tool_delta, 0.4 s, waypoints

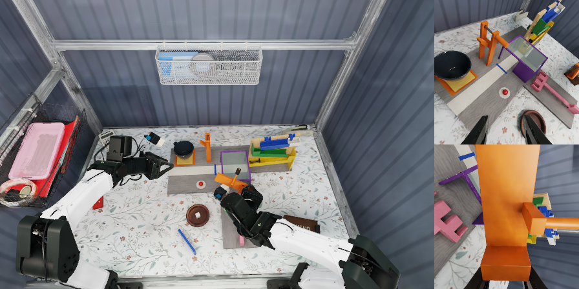R 105 757 402, 15 45 88, 34 -86 38, 32. L -188 716 491, 71 56 44, 66 -29 -70, 36. Camera 925, -1 78 63, 100 1 0

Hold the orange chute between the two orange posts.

R567521496482523483468 L527532472473512532499
